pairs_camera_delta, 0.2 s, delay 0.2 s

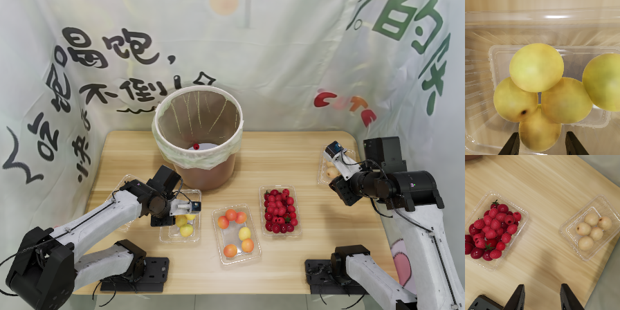R 286 75 734, -18 7 98, 83 -53 19, 34. L -202 194 886, 8 38 92, 4 92 -39, 43. Camera 898, 1 -54 -84

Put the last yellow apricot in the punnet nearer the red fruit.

R: position x=+0 y=+0 z=+0 grip=+1 | L: position x=+56 y=-25 z=-73 rotation rx=-3.3 ry=-3.1 rz=-1.6 grip=-1
